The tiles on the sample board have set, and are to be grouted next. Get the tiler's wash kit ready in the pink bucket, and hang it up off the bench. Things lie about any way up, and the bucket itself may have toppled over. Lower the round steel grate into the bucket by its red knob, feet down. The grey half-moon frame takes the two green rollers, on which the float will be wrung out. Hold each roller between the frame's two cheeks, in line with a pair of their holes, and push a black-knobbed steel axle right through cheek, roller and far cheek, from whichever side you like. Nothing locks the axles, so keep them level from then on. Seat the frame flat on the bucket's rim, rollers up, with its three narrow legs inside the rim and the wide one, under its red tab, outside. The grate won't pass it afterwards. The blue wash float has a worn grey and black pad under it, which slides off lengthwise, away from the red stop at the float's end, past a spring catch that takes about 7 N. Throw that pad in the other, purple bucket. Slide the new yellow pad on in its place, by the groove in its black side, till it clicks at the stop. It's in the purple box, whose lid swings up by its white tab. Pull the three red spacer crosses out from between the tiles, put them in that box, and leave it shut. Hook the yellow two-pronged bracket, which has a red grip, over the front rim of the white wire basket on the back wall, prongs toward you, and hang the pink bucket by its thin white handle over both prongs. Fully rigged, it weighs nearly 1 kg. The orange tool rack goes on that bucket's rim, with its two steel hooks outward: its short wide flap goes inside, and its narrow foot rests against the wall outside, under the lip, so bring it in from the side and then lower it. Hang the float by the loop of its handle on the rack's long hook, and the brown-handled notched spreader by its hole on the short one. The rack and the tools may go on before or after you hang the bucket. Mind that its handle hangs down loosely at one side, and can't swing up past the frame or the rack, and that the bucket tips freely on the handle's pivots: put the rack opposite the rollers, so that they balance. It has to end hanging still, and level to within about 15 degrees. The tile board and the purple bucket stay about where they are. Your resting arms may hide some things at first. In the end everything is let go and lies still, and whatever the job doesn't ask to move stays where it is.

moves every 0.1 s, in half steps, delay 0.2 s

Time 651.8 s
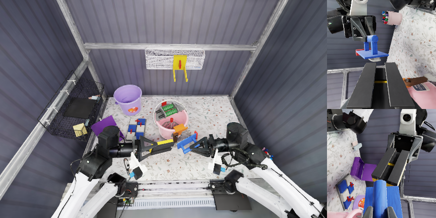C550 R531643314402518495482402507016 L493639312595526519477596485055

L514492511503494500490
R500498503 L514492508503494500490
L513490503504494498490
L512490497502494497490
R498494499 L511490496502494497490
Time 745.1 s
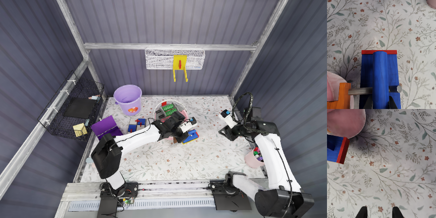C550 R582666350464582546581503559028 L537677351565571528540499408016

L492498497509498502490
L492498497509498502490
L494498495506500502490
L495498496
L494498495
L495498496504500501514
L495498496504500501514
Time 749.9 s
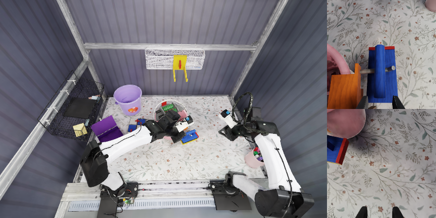C550 R582666350464582546581503559028 L529666348564569533542505409028

L406486520485464509500
L404502522483462509500
L403512520483462509500
L407518518484462508500
L405532517484462508500
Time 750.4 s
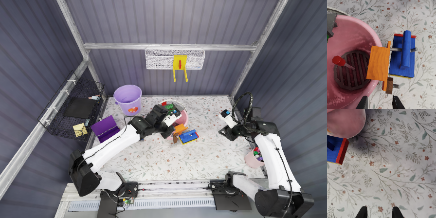C550 R582666350464582546581503559028 L511659352555572543560502420028

L405544514483462509500
L405548517481462508500
L407550518484462508500
L410550521486462505500
L413552521489462504500
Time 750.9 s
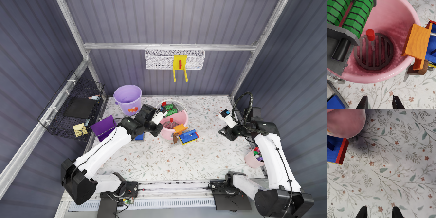C550 R582666350464582546581503559028 L495663355544575549575500434028

L416550523490464503500
L419548525490464503500
L421548527492464501500
L444534520494474501500
L442534518494474501500
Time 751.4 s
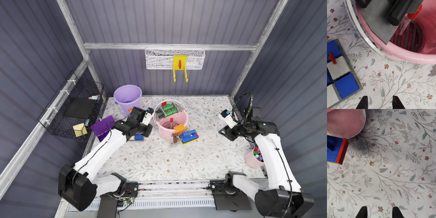C550 R582666350464582546581503559028 L479674359530580552588498452028

L436534521496472502500
L422546522493466502500
L442536516493474502500
L441534517493474502500
L436538521493472502500
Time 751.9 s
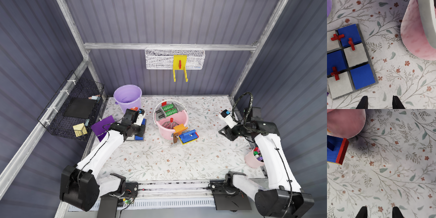C550 R582666350464582546581503559028 L466681362519582554595499468028

L424550519490468503500
L420556518488468503500
L425550518489470501500
L435542518492474501500
L449540516493478502500
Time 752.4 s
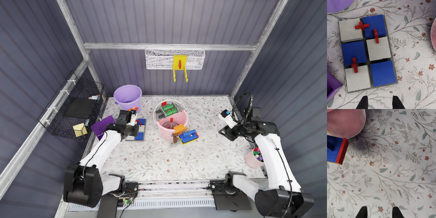C550 R582666350464582546581503559028 L454687364509584554599499484028

L460538515493482502500
L466538514492484501500
L471532511493486499500
L479530511493488499500
L485530509494492501500
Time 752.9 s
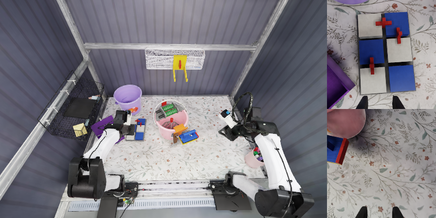C550 R582666350464582546581503559028 L446693367503585553600500494028

L485532509493492499500
L487534507493492499500
L486528505493492499500
L488528503493492499500
L487530500493494499500
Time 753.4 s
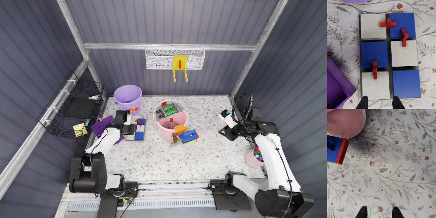C550 R582666350464582546581503559028 L445695369502585553600501496028

L488528499493494499500
L488526496492494501500
L488520499493494499500
L488518499493494499500
L490520497493494499500
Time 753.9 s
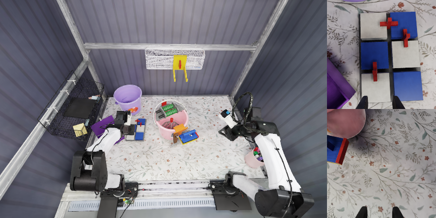C550 R582666350464582546581503559028 L445697370502585553600501496028

L488520496493494499500
L488520496490494500500
L488520496490494500500
L488518496490494500500
L488516496493494499500
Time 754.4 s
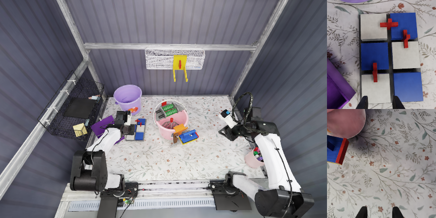C550 R582666350464582546581503559028 L445697370502585553600501496028

L488516496493494499500
L488516496493494499500
L488516496493494499500
L488516496493494499500
L488516496493494499500
L491514495493494499500
L495510496494496501500
L498506496
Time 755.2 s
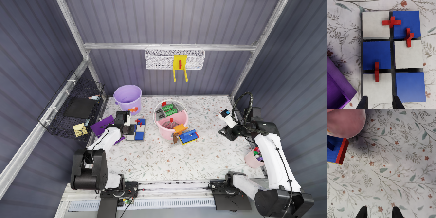C550 R582666350464582546581503559028 L444699370501586551600500498028

L498504496
L500504497
L500504497
L500504497
L500504497
L500504497
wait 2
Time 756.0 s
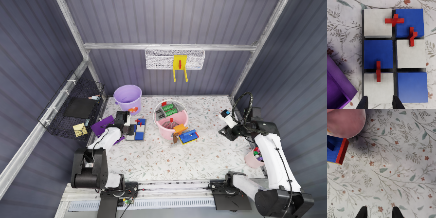C550 R582666350464582546581503559028 L443699370500586551600501499028

hold
hold
hold
hold
hold
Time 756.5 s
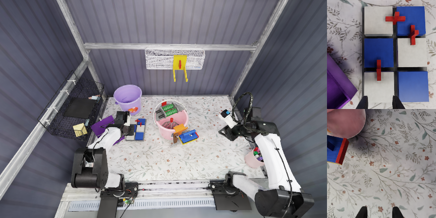C550 R582666350464582546581503559028 L443700370500587550600501499028

hold
L500496503
L501502506
L500508510
L498522519
L498532529
L497536536
L496532535507500501500
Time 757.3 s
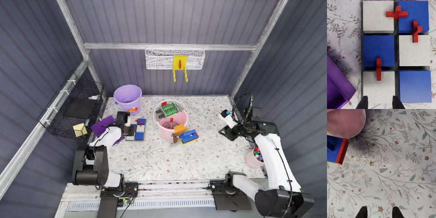C550 R582666350464582546581503559028 L443703370500588548600501499028

L495524529508500499500
L496518525508500499500
L497518520507500501500
L498520516
L499516512
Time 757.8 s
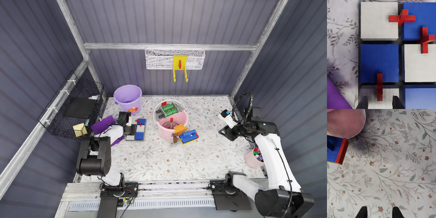C550 R582666350464582546581503559028 L443709375500588548600501499028

L498516509
L498516509
L498516509
L498516506
L499514504
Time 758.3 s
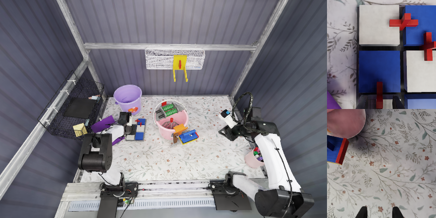C550 R582666350464582546581503559028 L443711377500587549600501499028

L498508503
L499508502
L498506499
L498508499
L498508499
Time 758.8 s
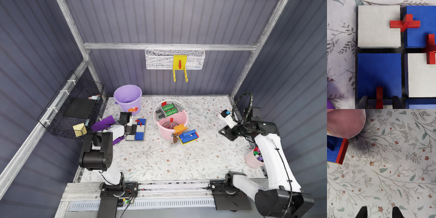C550 R582666350464582546581503559028 L443712378500587549600501499028

L498508499
L497508498
L498506499
L497506498
L498506496
L498508496
L497506498
L497506498
L498506499503502500472
L498506499503502500472
L498506499501502498489
L498506496500502500495
L498506496500500500495
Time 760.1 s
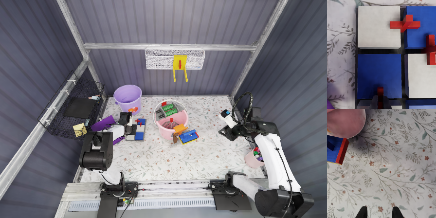C550 R582666350464582546581503559028 L443712378500587550600501499006

L500506497500502500495
L500492500503502500495
L499476504506502499495
L498456503
L499434502
L485414496505500507495
L472410491503498512495
L447424476500494523495
L427444463497490533495
